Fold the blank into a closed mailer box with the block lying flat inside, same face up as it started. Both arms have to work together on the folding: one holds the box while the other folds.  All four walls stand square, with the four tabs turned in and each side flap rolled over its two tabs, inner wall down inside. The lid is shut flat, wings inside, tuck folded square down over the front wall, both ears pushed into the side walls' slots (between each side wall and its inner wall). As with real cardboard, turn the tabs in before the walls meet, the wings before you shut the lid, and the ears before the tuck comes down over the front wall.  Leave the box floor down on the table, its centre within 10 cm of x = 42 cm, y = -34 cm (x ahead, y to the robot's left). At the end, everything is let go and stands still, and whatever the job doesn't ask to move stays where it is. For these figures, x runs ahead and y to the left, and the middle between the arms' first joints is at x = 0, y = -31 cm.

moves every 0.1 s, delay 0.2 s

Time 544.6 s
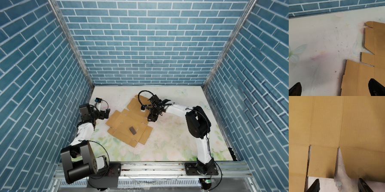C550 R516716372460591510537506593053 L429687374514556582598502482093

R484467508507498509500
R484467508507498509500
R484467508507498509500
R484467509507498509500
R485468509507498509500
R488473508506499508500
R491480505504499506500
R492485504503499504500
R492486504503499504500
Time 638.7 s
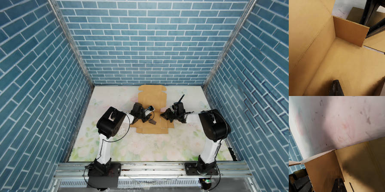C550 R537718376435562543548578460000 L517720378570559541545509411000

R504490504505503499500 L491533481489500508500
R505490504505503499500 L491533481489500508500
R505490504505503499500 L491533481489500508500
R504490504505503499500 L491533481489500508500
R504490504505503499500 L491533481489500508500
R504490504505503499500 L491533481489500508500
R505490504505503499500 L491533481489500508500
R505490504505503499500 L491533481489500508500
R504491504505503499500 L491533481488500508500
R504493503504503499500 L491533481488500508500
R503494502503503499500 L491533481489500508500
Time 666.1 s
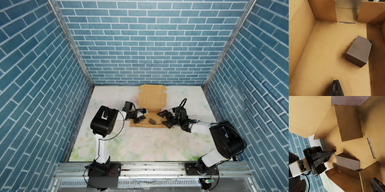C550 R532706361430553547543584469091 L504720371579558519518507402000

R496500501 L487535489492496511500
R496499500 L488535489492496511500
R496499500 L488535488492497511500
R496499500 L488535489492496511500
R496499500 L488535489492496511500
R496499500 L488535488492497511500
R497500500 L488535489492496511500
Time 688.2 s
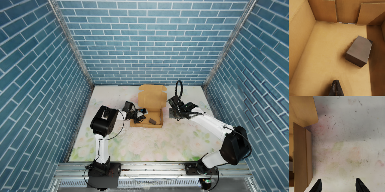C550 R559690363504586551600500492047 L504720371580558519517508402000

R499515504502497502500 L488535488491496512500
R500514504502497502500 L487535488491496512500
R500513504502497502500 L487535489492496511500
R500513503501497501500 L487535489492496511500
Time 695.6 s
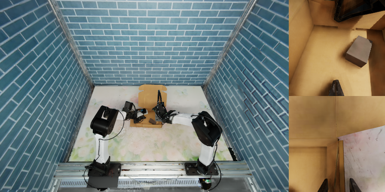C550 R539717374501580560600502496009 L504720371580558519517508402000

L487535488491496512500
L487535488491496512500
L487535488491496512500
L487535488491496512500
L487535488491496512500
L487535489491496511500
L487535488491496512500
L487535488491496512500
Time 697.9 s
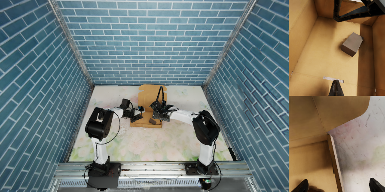C550 R538713369510589544596504471085 L497713369575564515523497403000

R504505476477521506500 L485468510487487499500
R505506477476520506500 L485469510486487500500
R508508480475520506500 L485470511485486499500
R508507481474520507500 L486472511485485499500
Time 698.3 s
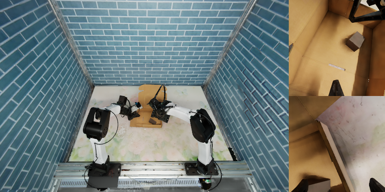C550 R535712365509596527589504454085 L491710371572568513535480409000

R506506481474519508500 L488479509485485497500
R504504480474519508500 L491485507484484495500
R504506479476517507500 L493488508484484493500
R503507479478515506500 L494489510484484492500
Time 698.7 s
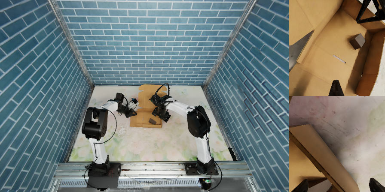C550 R536713364504600506578500438085 L486706372570571511550463421000

R505512481483510504500 L496490511484484491500
R505516484488506502500 L497490511485484490500
R505519487492504501500 L498489511485484489500
R506522488494503500500 L498489511485484489500
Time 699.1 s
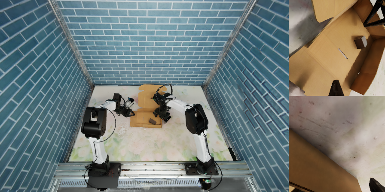C550 R536715362498600492571495430085 L482708372570571509561447441000

R506519490495502499500 L497490511485484489500
R505512493496502499500 L497491511484484489500
R504507494496502500500 L497491510484484489500
R504507494496502500500 L497491510484483489500
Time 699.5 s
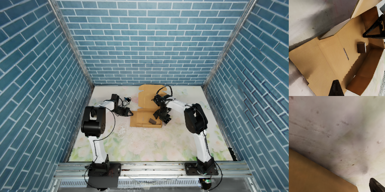C550 R536719360498599489571494430085 L479709374572569509567435464000

R504507494496502499500 L501489510490488491500
R505507493496502499500 L501489509492490491500
R505506493496502499500 L501491509492490491500
R505506493496502499500 L500492509492490491500
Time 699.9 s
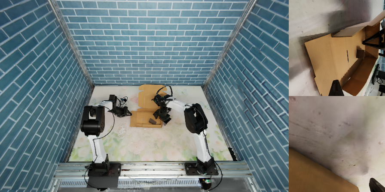C550 R536719361497599490571495429085 L477709375574567508567427486000

R505506493496501499500 L498493509492490492500
R505507493496501499500 L498494508491489491500
R505506492496501499500 L499494508492490492500
R505506492496502499500 L501493507495493493500
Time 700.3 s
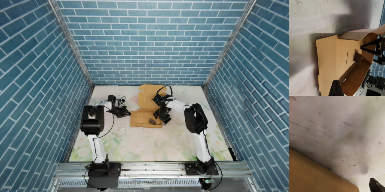C550 R536719361497599490571495429085 L475710376575565509565424503000

R505506492496502499500 L503491507499497494500
R505506492496502499500 L505490507502499495500
R505506492496501499500 L505490507504500495500
R505506492496501499500 L504490507504500496500
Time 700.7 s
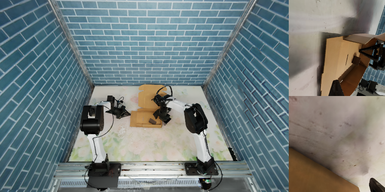C550 R536719361497599490571495429085 L475711376576564509563423513000

R505506492496501499500 L504490507505501496500
R505506492496502499500 L504490507505501496500
R505506492495502499500 L504490507505501496500
R505506492496501499500 L504490507505501496500
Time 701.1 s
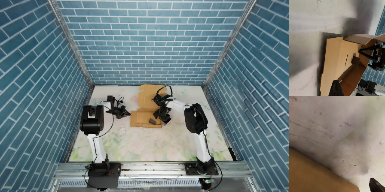C550 R536719361497599490570495429085 L475711377576564509563423514000

R505506492496501498500 L504490507505501496500
R505506492496501498500 L504490506505501496500
R505506492496501498500 L504491506504501497500
R505506492496501498500 L503493505504501498500
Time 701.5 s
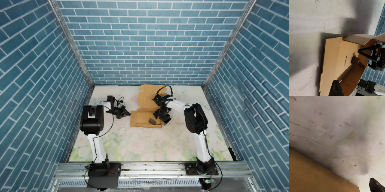C550 R536719361497599490570495429085 L475710377577563510561422513000

R505506492496501498500 L502494504503500498500
R505506492496501498500 L502494504503500498500
R505506492496501498500 L502494504503501499500
R505506492496501498500 L502495503
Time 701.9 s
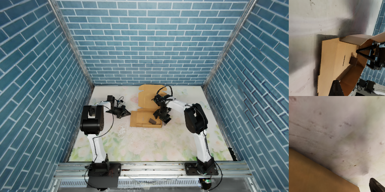C550 R536719361496599490570495429085 L475709377578562510561421512000

R505506492496501498500 L501495503
R505506492496501498500 L501495503
R505506493497501498500 L502495503
R505506493497500497500 L502495502
R505506493497500497500 L501495503
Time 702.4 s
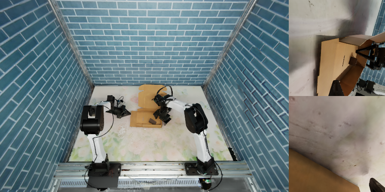C550 R536719361496599489570495429085 L475709377578562510561421512000

R505506493497500497500 L501495503
R505506493497500497500 L502495503
R505506493497500497500 L502495502
R505506493497500497500 L505498517
R505506493497500497500 L509502531502502501500
R505506493497500497500 L510502536502502502500
R505506493497500497500 L514502536502502502500
R505506493497500497500 L518501532501502503500
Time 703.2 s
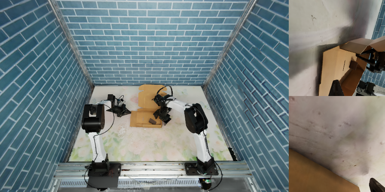C550 R536719361496599489570495429085 L476711385578561511560421511000

R505506493497500497500 L522502529500501503500
R505506493497500497500 L523503525
R505506493497500497500 L525502513500498503500
R505506493497500497500 L527500508501497503500
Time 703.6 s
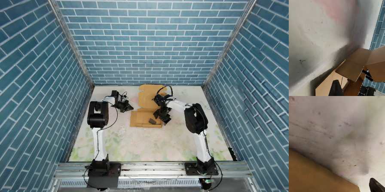C550 R536719361496599489570495429085 L482713393578562509561421510000

R505506493497500497500 L527498504502495502500
R505506493497500497500 L526497500502493502500
R505506493497500497500 L519492496504488502500
R505506493497500497500 L514483495507484502500
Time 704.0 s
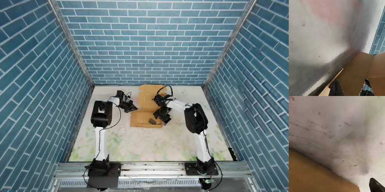C550 R536719361496599489570495429085 L490717391577563507562423516000

R505506493497500497500 L511480493508481502500
R505506493497500497500 L511481495508480502500
R505506493497500497500 L510481500509478502500
R505506493497500497500 L508481504509479501500
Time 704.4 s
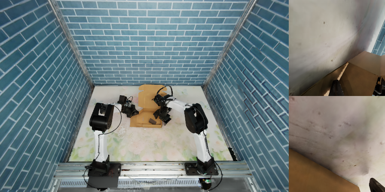C550 R536719361496599489570495429085 L494718383574565516560425526000

R505506493497500497500 L506481508509482501500
R505506493497500497500 L506481511509485501500
R505506493497500497500 L506481511508488501500
R505506493497500497500 L507481509508490500500
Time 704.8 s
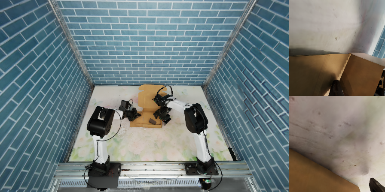C550 R536719361496599489570495429085 L496718380569566528557426534000

R505506493497500497500 L505481509508492500500
R505506493497500497500 L506481508508494500500
R505506493497500497500 L507481507508495500500
R505506493497500497500 L509481506508495500500
